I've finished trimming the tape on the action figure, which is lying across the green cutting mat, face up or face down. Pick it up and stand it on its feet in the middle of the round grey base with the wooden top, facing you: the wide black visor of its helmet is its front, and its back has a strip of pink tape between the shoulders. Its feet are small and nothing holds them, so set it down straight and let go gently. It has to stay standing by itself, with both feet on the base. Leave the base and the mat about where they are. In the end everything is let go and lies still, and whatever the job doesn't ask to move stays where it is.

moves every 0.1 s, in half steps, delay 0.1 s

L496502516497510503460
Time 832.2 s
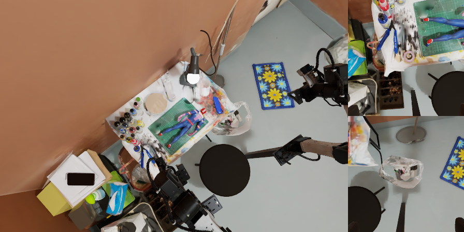C576 R638721337473589537585504552094 L491720245476588541589503546094

L493502530494518506460
L488504555492532511471
L487498577492544517491
L487492588493552521495
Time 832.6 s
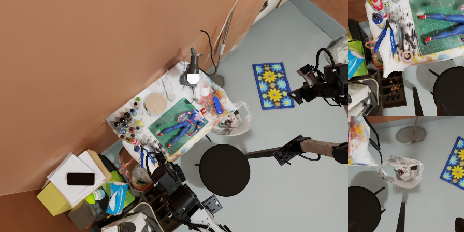C576 R638721337473589537585504552094 L490723251481590539594505535047

L487492588493554524500
L491496589493556524500
L494500589493556524500
L499504591493556524500
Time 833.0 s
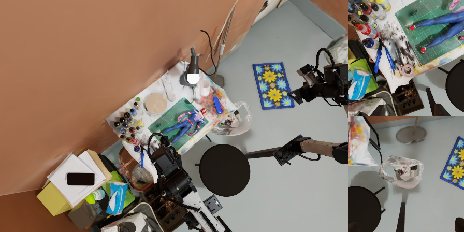C576 R638721337473589537585504552094 L489725263484591539599512512046

L503508592493556524500
L501500565497540520500
L504502565497540520500
L507504568496542521500
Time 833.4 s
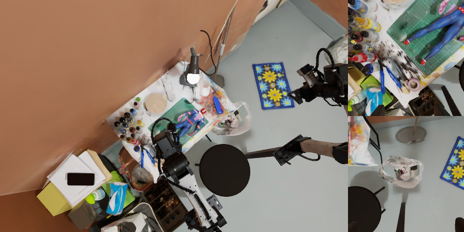C576 R638721337473589537585504552094 L490728276487592538597519488046

L507500562497536517500
L512512568496540516500
L514516569495542517500
L512510559499536516500
